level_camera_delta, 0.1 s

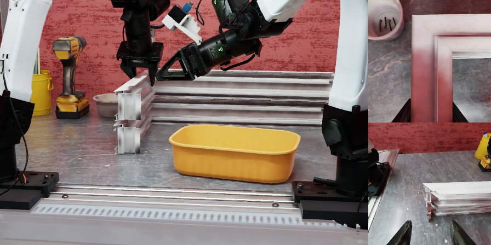R -38 173 1117, -90 41 15, 17 0 99, 45. L -98 221 1317, 4 89 46, 99 2 -14, 37. Camera 351, 0 24 97, 100 0 0

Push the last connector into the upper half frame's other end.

R500496501501501501501 L498502497499497501463
